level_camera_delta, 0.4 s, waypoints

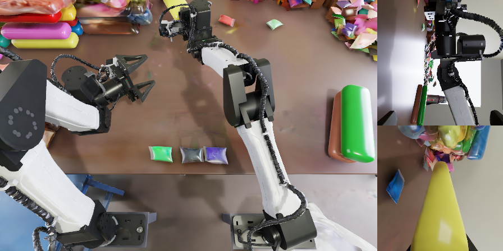R -22 422 665, -33 14 93, -6 -99 13, 33. L -126 407 371, 79 1 61, -5 -99 9, 93. Camera 549, 0 91 42, 100 0 0

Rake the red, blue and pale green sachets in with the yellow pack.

R500516500495503500467 L500500500500500499501
